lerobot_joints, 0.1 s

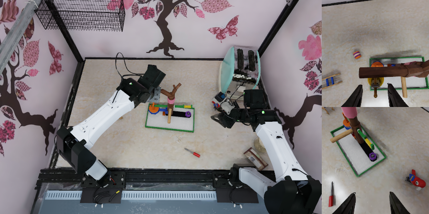R joints 1 62 50 -48 -31 -40, 258 -213 180, 43 52 -74, 76 -65 -1, 51. L joints -40 93 91 -58 -18 -26, 333 87 239, 58 -7 -81, -15 -99 -2, 38. Camera -120 42 918, 49 0 -87, 0 -100 0
{"right_j1.pos": 1.4, "right_j2.pos": 62.5, "right_j3.pos": 50.3, "right_j4.pos": -48.0, "right_j5.pos": -31.0, "right_j6.pos": -40.3, "right_grip.pos": 55, "left_j1.pos": -39.6, "left_j2.pos": 92.6, "left_j3.pos": 90.9, "left_j4.pos": -57.9, "left_j5.pos": -17.8, "left_j6.pos": -25.7, "left_grip.pos": 41}

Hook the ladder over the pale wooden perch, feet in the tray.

{"right_j1.pos": 1.4, "right_j2.pos": 62.5, "right_j3.pos": 50.3, "right_j4.pos": -48.0, "right_j5.pos": -31.0, "right_j6.pos": -40.3, "right_grip.pos": 55, "left_j1.pos": -36.9, "left_j2.pos": 91.5, "left_j3.pos": 95.2, "left_j4.pos": -68.9, "left_j5.pos": -16.3, "left_j6.pos": -16.0, "left_grip.pos": 40}
